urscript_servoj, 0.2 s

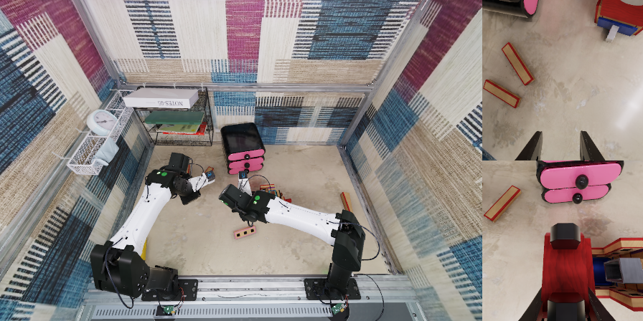R joints 61 104 89 -47 36 47, 301 29 171, 69 5 -73, 9 -100 1, 35. L joints -10 80 74 -60 8 53, 316 223 182, 36 -21 -91, -86 -46 -23, 34. Camera -105 47 911, 63 -1 -78, -1 -100 1
servoj([1.0713, 1.8231, 1.5506, -0.8121, 0.6246, 0.8136]) # right
rq_move(154) # right
servoj([-0.1788, 1.3973, 1.2920, -1.0464, 0.1344, 0.9165]) # left
rq_move(158) # left

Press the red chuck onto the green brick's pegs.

servoj([1.0629, 1.8299, 1.5220, -0.7829, 0.6017, 0.8156]) # right
rq_move(255) # right
rq_move(156) # left
